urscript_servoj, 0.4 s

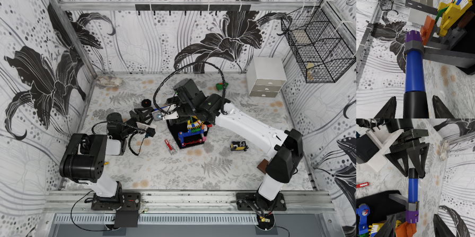R joints 50 102 96 -38 -3 -65, 311 80 250, 42 58 -70, 75 22 63, 50. L joints -3 94 24 60 44 81, 360 172 149, 67 -73 -14, -27 -6 -96, 45. Camera -125 39 903, 52 1 -86, 0 -100 -1
servoj([0.8707, 1.7821, 1.6686, -0.6668, -0.0583, -1.1276]) # right
rq_move(117) # right
servoj([-0.0551, 1.6405, 0.4108, 1.0500, 0.7763, 1.4195]) # left
rq_move(130) # left

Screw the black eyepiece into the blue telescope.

rq_move(115) # right
servoj([-0.0044, 1.5766, 0.3656, 1.0243, 0.8132, 1.4317]) # left
rq_move(126) # left
